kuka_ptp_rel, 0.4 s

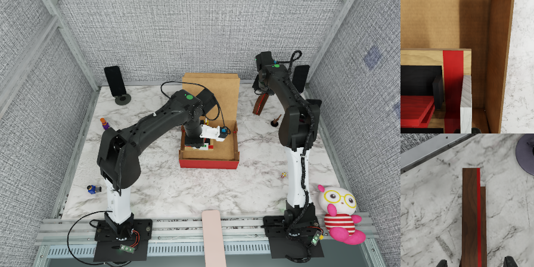R joints 7 138 131 -53 19 31, 583 -292 119, 50 -28 -82, -49 -87 0, 40. L joints -42 111 102 -76 6 51, 274 30 143, -1 -13 -99, -100 6 0, 6. Camera -144 30 856, 55 -1 -84, -2 -100 0

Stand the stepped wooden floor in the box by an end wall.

R: GRIP(39.9)
L: PTP_REL {A1 -0.05, A2 -0.17, A3 -4.21, A4 4.11, A5 -0.01, A6 -0.05}
L: GRIP(0.0)
